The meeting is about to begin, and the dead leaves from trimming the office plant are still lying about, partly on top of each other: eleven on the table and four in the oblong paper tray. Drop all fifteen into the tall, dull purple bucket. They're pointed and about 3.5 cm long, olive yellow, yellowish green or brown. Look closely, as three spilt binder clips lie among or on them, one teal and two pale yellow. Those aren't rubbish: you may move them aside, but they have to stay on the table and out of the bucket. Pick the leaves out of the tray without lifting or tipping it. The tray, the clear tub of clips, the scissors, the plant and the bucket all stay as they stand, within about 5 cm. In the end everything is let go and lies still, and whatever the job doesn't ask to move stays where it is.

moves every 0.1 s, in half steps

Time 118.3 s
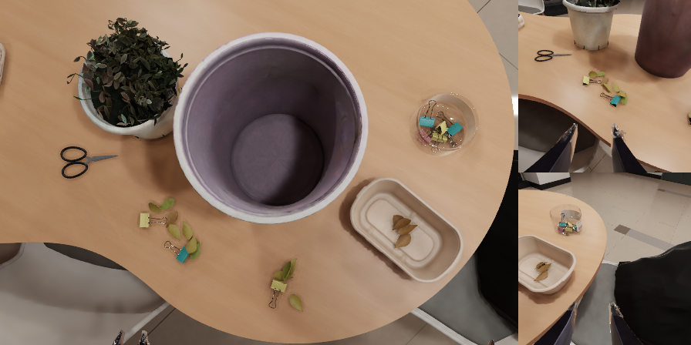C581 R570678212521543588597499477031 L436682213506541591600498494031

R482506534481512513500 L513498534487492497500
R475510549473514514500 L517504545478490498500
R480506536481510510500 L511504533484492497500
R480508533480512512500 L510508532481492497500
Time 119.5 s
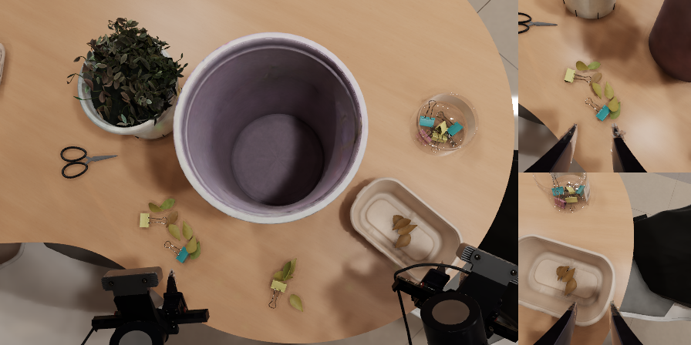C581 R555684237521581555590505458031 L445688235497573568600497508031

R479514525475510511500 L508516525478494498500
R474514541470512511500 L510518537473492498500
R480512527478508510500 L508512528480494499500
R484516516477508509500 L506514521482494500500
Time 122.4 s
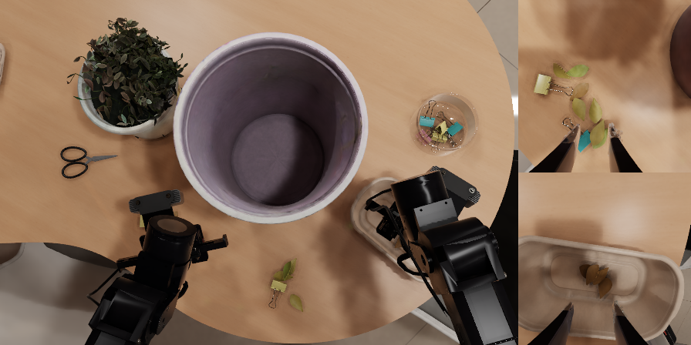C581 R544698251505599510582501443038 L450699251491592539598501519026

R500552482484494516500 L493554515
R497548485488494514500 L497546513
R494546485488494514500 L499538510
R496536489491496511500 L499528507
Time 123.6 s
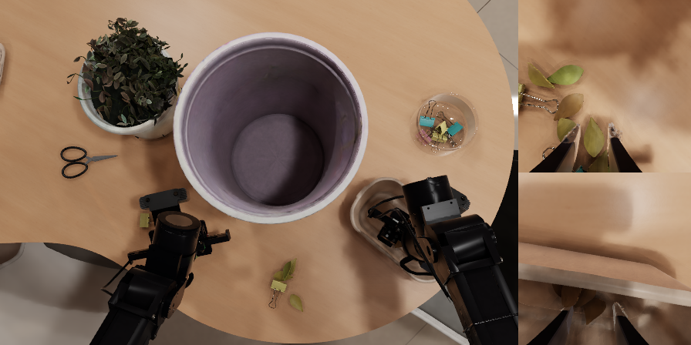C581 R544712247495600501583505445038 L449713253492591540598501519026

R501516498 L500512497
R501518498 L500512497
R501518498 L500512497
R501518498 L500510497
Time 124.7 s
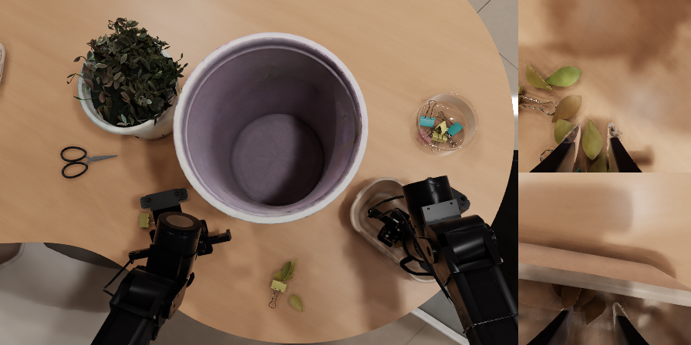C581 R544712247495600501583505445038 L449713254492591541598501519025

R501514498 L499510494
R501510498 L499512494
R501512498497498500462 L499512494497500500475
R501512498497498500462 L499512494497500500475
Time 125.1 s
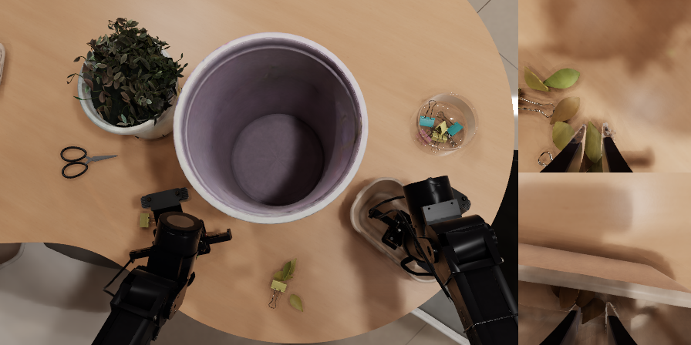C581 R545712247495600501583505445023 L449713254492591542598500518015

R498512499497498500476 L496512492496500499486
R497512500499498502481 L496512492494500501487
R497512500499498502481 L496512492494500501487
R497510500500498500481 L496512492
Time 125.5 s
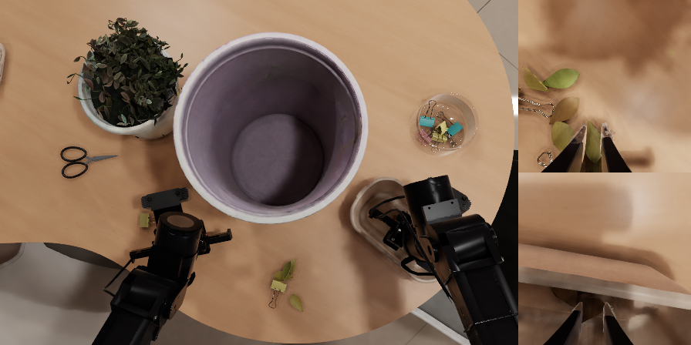C581 R545712247495600501583504445020 L449713254492591542598500518014

R496492499 L495494493
R494474501 L495478496
R496446499 L499454476
R500420497 L505430465
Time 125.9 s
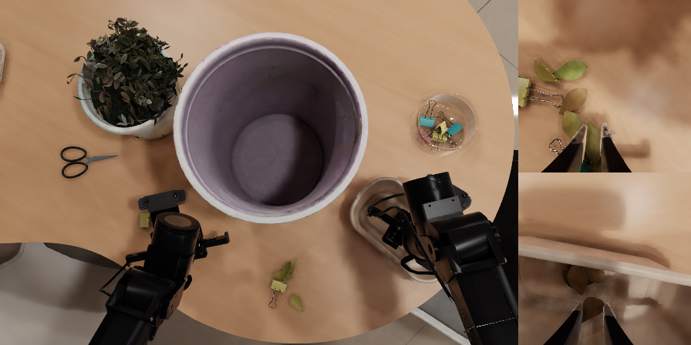C581 R544706248494600502584506446020 L448709251491592538598502518014

R504420493 L505430475
R505430488 L502448491
R505462488 L498472499
R503486490 L499480502
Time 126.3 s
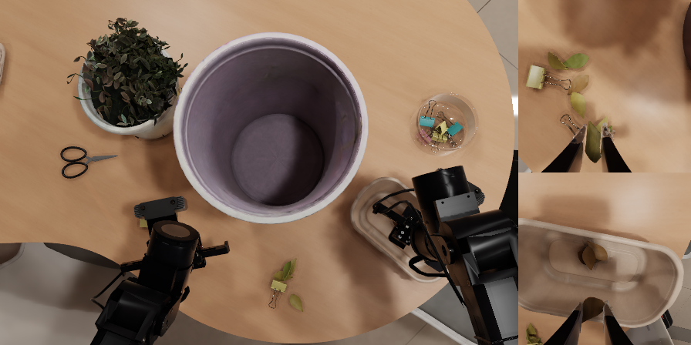C581 R544695248494600502584506446020 L450703249492592537598502517014

R504498493 L499484504
R504496495 L499484504
R503494497 L499484504
R503496497 L499484504
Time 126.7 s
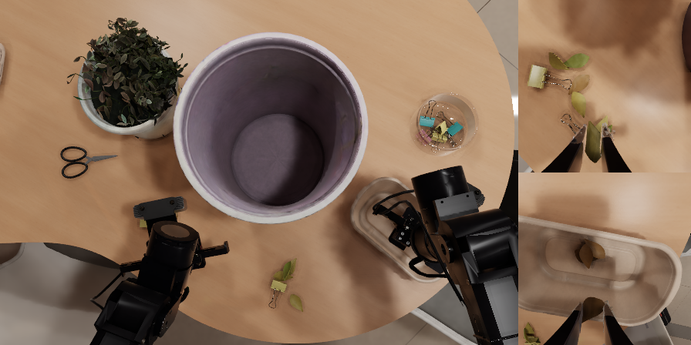C581 R544695247495600500584505446020 L449702249492592538598502518014

L499488504
L500494503
R502496501
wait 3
R503472497512494502490 L497472497507508498490
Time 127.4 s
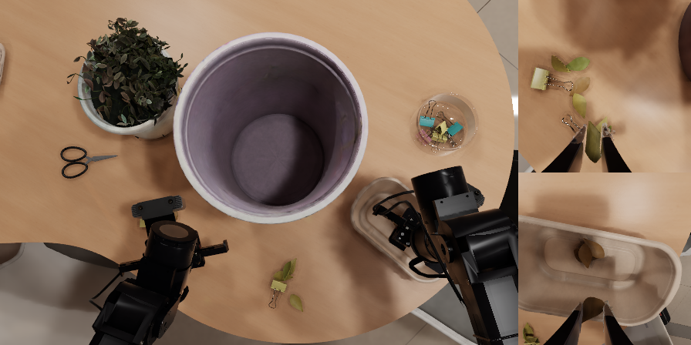C581 R544695247495600500584505446020 L449700249492592539598501518014

R505446494523486501490 L495446493513514497490
R502418501534478503490 L498422493517522496490
R495408506538474501490 L502414494517526496490
R485410508537474502490 L505410497517528496490
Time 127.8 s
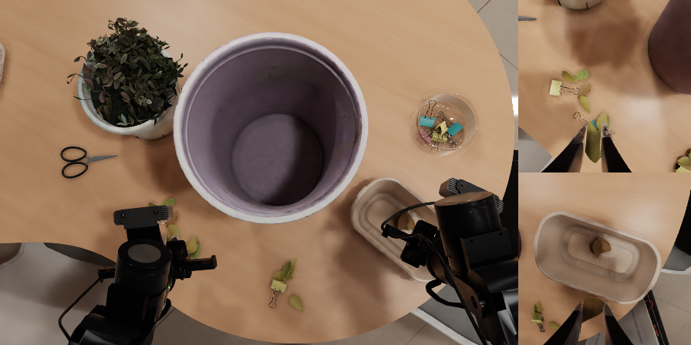C581 R544679246491598520590516459020 L449684248499587550600497506014

R478410510537474502490 L508412496514530496490
R467414517537474502490 L514410502514530496490
R461416522537474502490 L517408504515528497490
R452420530538474501490 L525412511515528497490
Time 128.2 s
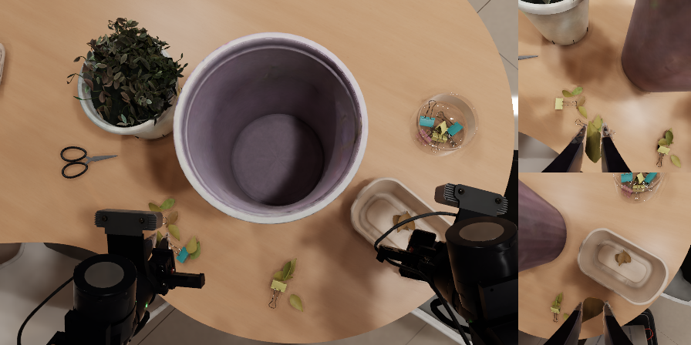C581 R538663248485591539595525480020 L451665249510580558599495490014

R446420536538474501490 L530414514515528497490
R441424542540474502490 L535418521517530496490
R439430545539474504490 L539422528515530497490
R432438553539474504490 L548432540514530496490
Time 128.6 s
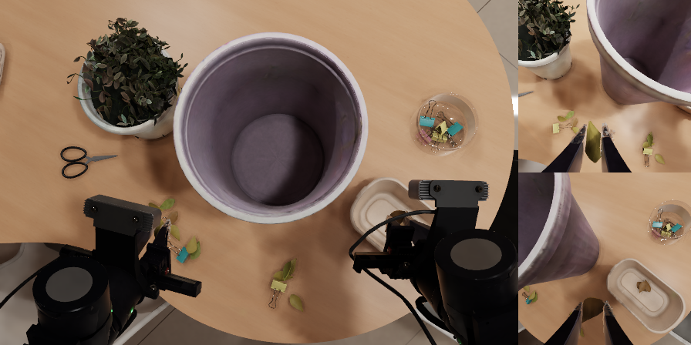C581 R528649255476579557596528502020 L456647255523572565596494473014

R427444559540474502490 L554442545514528496490
R428462558534476503490 L554458548513528497490
R434468557531478503490 L554470551513526497490
R447474547526482503490 L546482541510522498490
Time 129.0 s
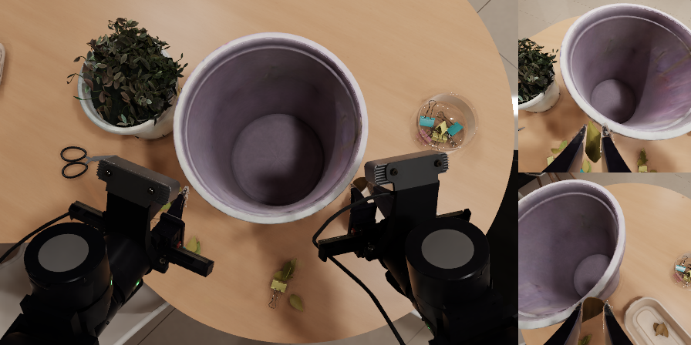C581 R516642265466566567594527521020 L465638264533566568591495460014

R449482546526482503490 L543492542510520498490
R452484546526482503490 L542496543510518498490
R454486542523484504490 L541500542508518496490
R462486536520488504490 L537500534507516498490
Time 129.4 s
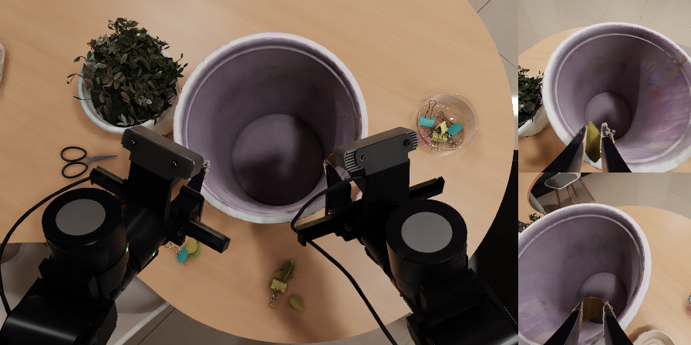C581 R509640272459557572591524533020 L471637272540562568587496452014

R467488530517488504490 L529500527507514498490
R471490525516488503490 L525504521507512498490
R476494522514490502490 L521506518506512499490
R479494519513492503490 L520502519507512498490
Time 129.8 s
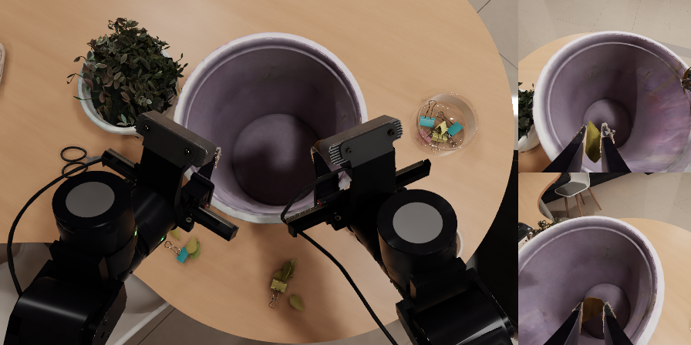C581 R506639276455551574589522539020 L474637276544559567585498447014

R479494519513492503490 L520502517505510497490
R479498516510492503490 L518504515505510497490
R483500514507494504490 L515502513504508498490
R484500513509492502520 L514500512507510498526
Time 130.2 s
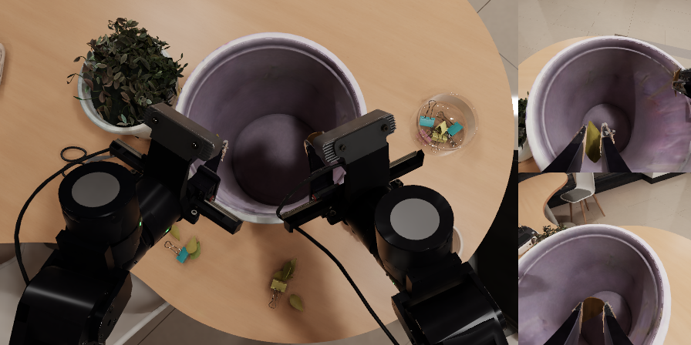C581 R504639278453547575588521543021 L476638278546558567583498444016

R484500513512490502520 L514502512507512498526
R487500510510492503515 L514504509504510498519
R492496506506496502500 L509502505504506498500
R495488503506498502500 L507502504
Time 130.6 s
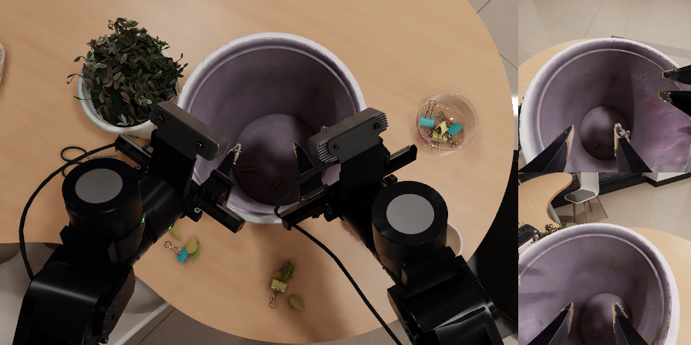C581 R502641279450545574587520546038 L477638278549557566581498442038

R496484502506498502500 L506500502
R496490502 L506494502
R496490502 L506496502
R496492502 L504496501
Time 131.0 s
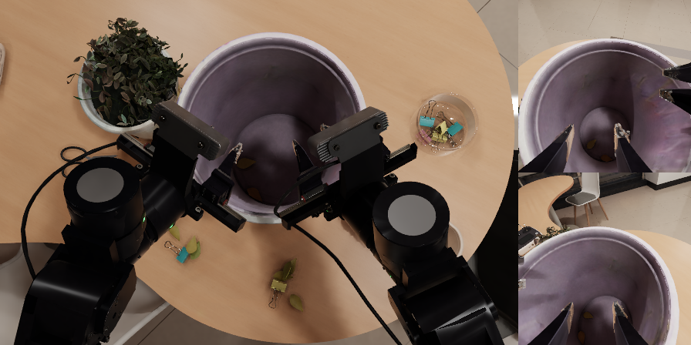C581 R502640279450544575586519547038 L478638279550556567581499441038

R497494500
hold
hold
hold
R517498483490504497500 L484498476495498503500
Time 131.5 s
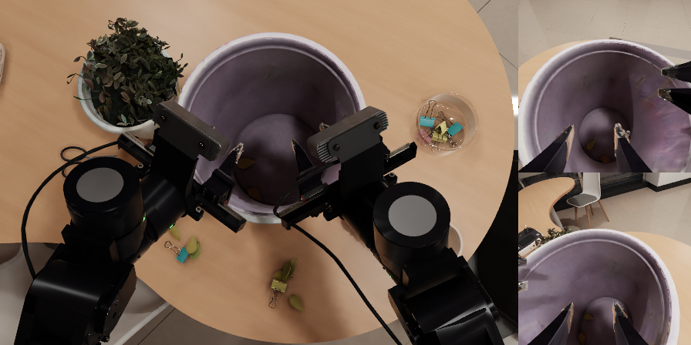C581 R502639279450544574586520547038 L478638278550556566580498441038

R534496466482506493500 L467496452486496507500
R549500457478510489500 L455502439484494510500
R556504458478510489500 L452514436484494510500
R557514459478510489500 L452524436484494510500
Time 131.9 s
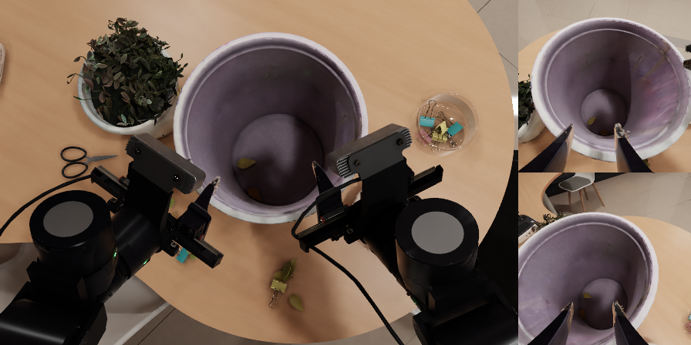C581 R509637271455555570589520542038 L470638267546563562582497443038

R542516472482508493500 L466520456488496508500
R542524475482508493500 L470528462489496507500
R546536473479508490500 L465544455487494510500
R553540468475510489500 L457548451487494510500
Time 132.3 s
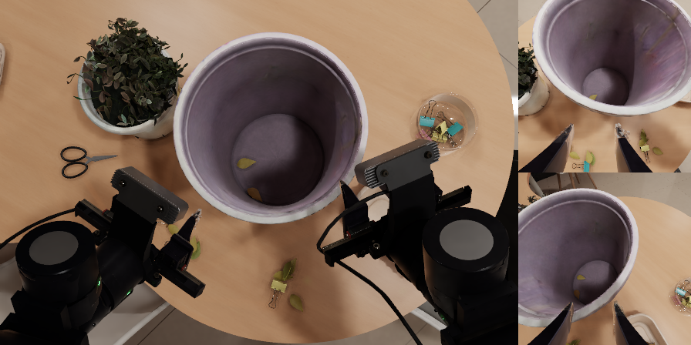C581 R517640266460564566591520537038 L464643258541570558583496445038

R540530477484508492500 L469530466492496506500
R539538481484508492500 L472538474492496506500
R541546482479508490500 L472554471488496508500
R545554480478510489500 L469566466487494510500
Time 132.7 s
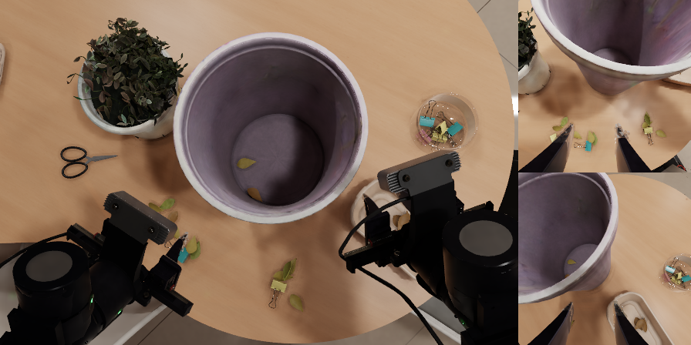C581 R524646262465572560593519531038 L458651251537575554585496447038

R536544485482508490500 L477546478491494508500
R536552488482508490500 L480548483491496508500
R540562489481508492500 L480560483491496508500
R543576486478508489500 L475576479487494510500
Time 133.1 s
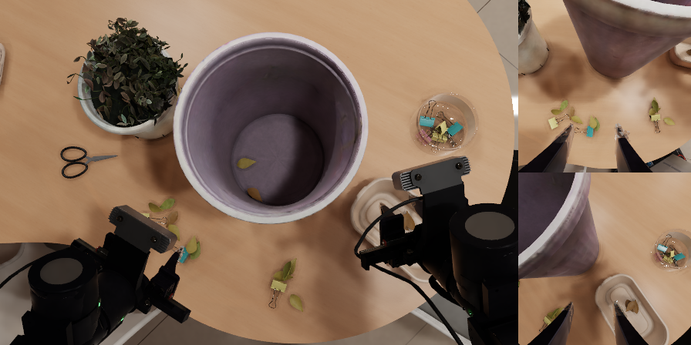C581 R531656259471580553595518524038 L454662247533580550586496449038

R532556490484506492500 L482554487491494508500
R529556493484506492500 L485554490491494508500
R529568496482508490500 L486564491491496508500
R531584494476508488500 L485580490485494508500
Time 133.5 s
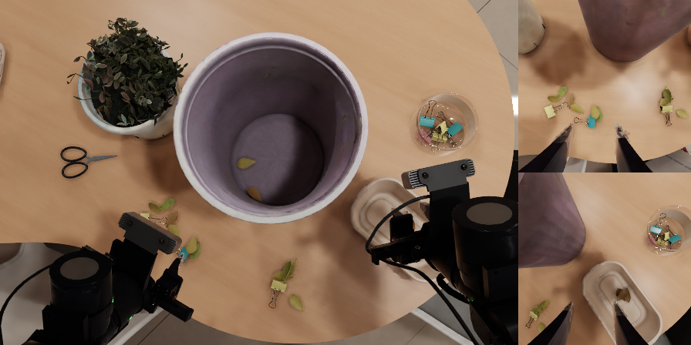C581 R536665258477585547597516519038 L452673244528584546587497451038

R525570495479508490500 L490560494489494507500
R521570494479508490500 L491564498488494508500
R519576495479508490500 L493572499488494508500
R521588494476508488500 L493584496485494508500
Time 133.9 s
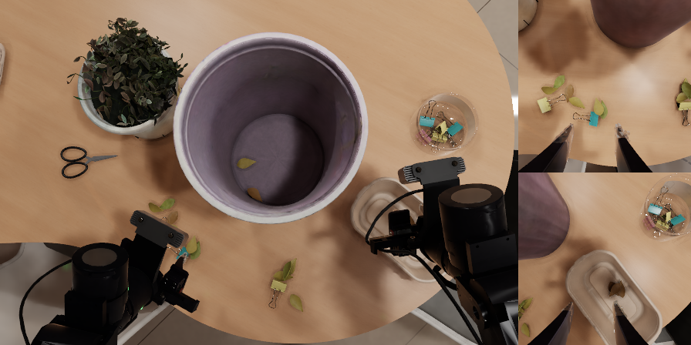C581 R539677258482591538598513515038 L450685244523588541589498454038

R519572493479508490500 L494566498488494508500
R516560493484508492500 L499554502489494507500
R512554495485508493500 L500550503491496505500
R512554495485506493500 L498548499491496505500
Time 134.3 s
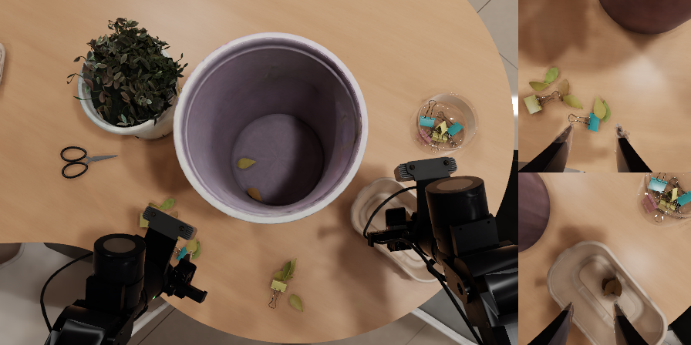C581 R541687258487594531599510511038 L450694244520591537589498455038

R509548495485506493500 L498542499492496506500
R508536494488506493500 L498534499492496506500
R508530494490504494500 L498530496492496504500
R506528492491504495500 L497526497493496502500
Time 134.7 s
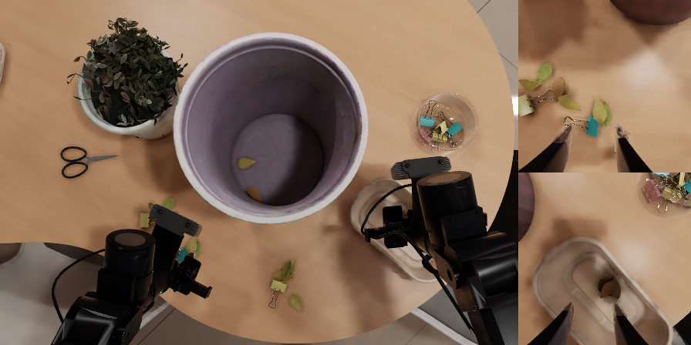C581 R541692258489596527599509509038 L450699245518592534590499456038

R506528492491504495500 L498524499495496503500
R508528494491504495500 L500526497493498505500
R508530494491504495500 L498526496493498505500
R506522492491504495500 L497520497495498503500
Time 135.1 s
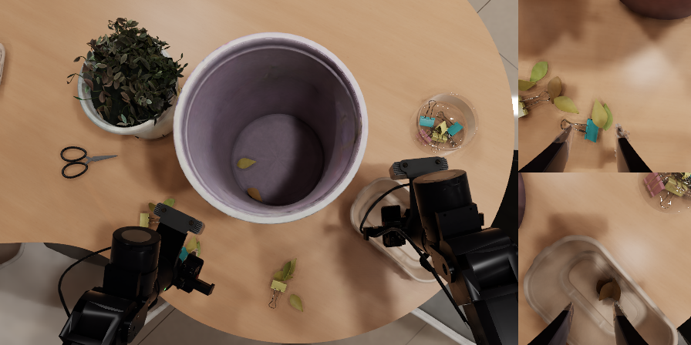C581 R542695258490596524599508508038 L450702245517593532590499456038

R506516492493502496500 L497512497
R506514492494502498500 L498508496
R505512494495502496500 L498508496
R505512494495502496500 L497508497
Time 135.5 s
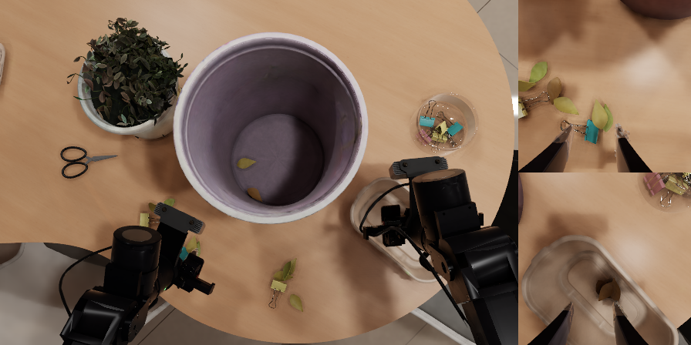C581 R542695258491597524599508508038 L450702245517593532590499457038

R506512492495502496500 L498508496
R505510494 L498508496
R504508495 L498506496
R503504497 L498504496
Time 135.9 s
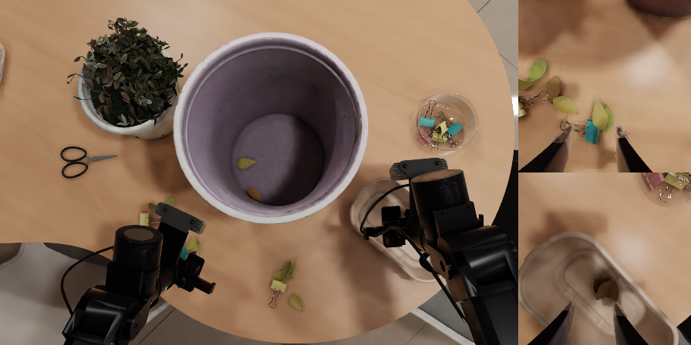C581 R542697257492597523600506507038 L450703245516594532590499457038

hold
hold
hold
R503510500498510499492 L505510504
R503522500498520496492 L509520508
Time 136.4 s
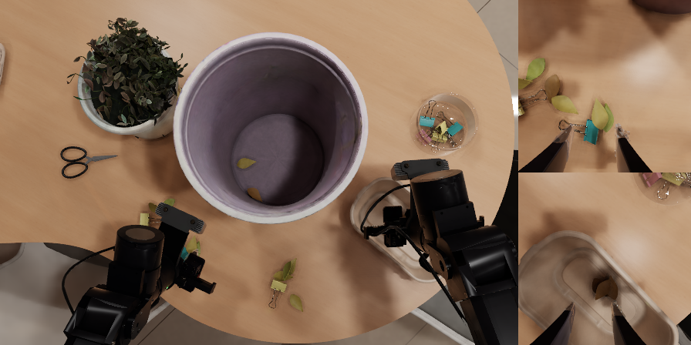C581 R543698257494597522600505503033 L450704244515594531590499457038

R504528501499524494495 L513524513
R503528503501526493500 L513522516
R507534504501530493500 L508518515
R509546505502534491500 L504516511
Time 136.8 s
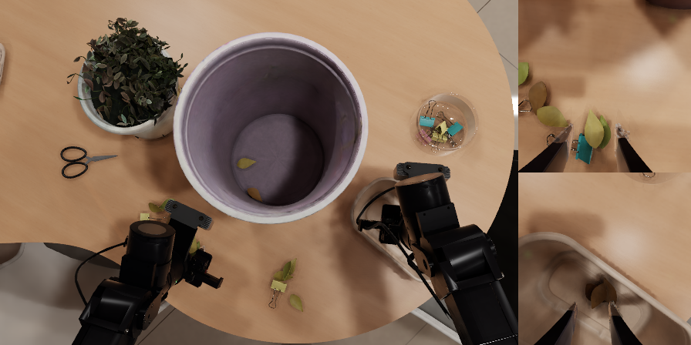C581 R544704256503598521599500486031 L452709246515594530590499457038

R506540502502522494500 L502516507
R502528504504510498500 L500520503
R499514507 L500522500
R501510508 L498524499
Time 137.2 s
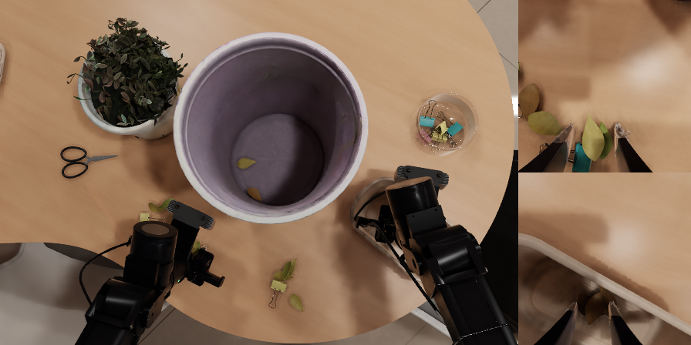C581 R544710255506598521598498480031 L452713246515594531590499457038

R502506507 L499516502
R501504506 L500512500
R501502506502500501470 L500512497499500502463
R501502506502500501470 L499512494497500500463
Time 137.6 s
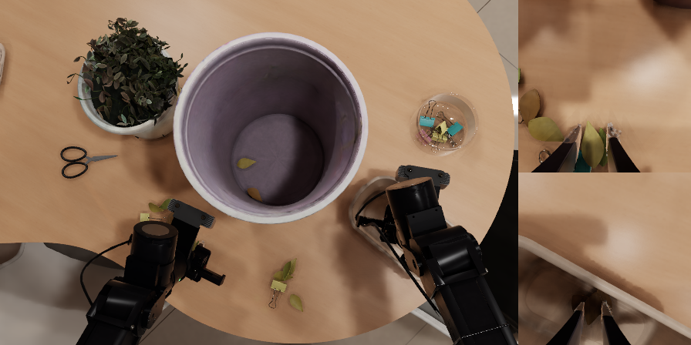C581 R545710256507597522598497479016 L453713247516593533590500457021

R496504505500500503484 L496514492497498500477
R495504503500500503485 L496512492496498502484
R496502502502500501486 L496512492496500502484
R496502502502500501486 L496512492496500502484
